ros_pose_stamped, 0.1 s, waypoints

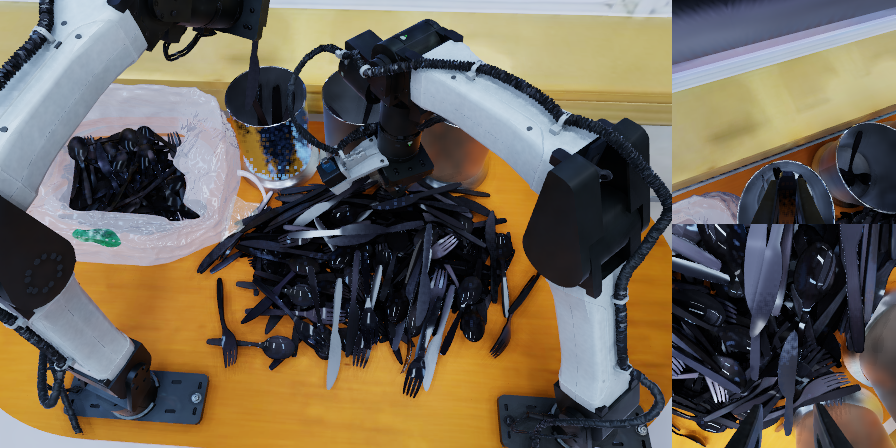R 316 -48 107, 0 -1 -100, 91 41 0, 32. L 459 152 300, 75 -26 -61, -33 -94 0, 11. Camera -97 -1 711, 48 5 -87, 7 -100 -2
right_pose: {position: {x: 0.3162, y: -0.0478, z: 0.1068}, orientation: {x: 0.543, y: 0.840, z: -0.003, w: 0.001}}
right_gripper: {position: 0.0317}
left_pose: {position: {x: 0.4591, y: 0.1524, z: 0.3003}, orientation: {x: 0.884, y: -0.149, z: 0.437, w: 0.075}}
left_gripper: {position: 0.0108}

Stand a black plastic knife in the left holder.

right_pose: {position: {x: 0.3159, y: -0.0428, z: 0.0768}, orientation: {x: 0.545, y: 0.839, z: -0.002, w: 0.002}}
right_gripper: {position: 0.0328}
left_pose: {position: {x: 0.4691, y: 0.1531, z: 0.2403}, orientation: {x: 0.878, y: -0.146, z: 0.450, w: 0.077}}
left_gripper: {position: 0.0082}
